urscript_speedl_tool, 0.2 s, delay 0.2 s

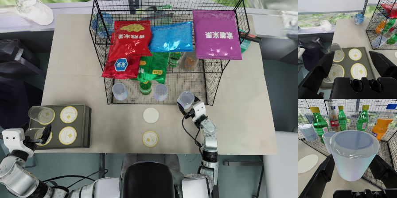R 165 763 202, -49 26 83, 86 1 51, 69. L -409 606 67, 2 50 87, 100 0 -3, 81. Camera 843, -1 96 26, 100 1 0

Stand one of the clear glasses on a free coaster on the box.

speedl(in_tool([0.051, -0.080, -0.004, 0.36, -0.01, -0.08]), a=5) # right
rq_move(76) # right
speedl(in_tool([-0.005, 0.120, 0.047, -0.44, 0.06, 0.22]), a=5) # left
rq_move(0) # left
